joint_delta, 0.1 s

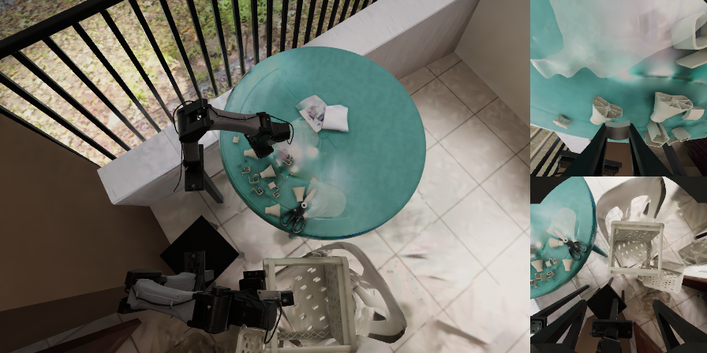R joints -13 77 99 -85 -6 -12, 274 -268 314, 44 3 -90, 3 -100 -2, 92. L joints 5 101 68 -60 1 -21, 288 263 60, -8 -1 -100, 45 -89 -3, 28. Camera 279 -166 1180, 2 27 -96, 100 -7 0

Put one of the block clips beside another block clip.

L559450470521496579472
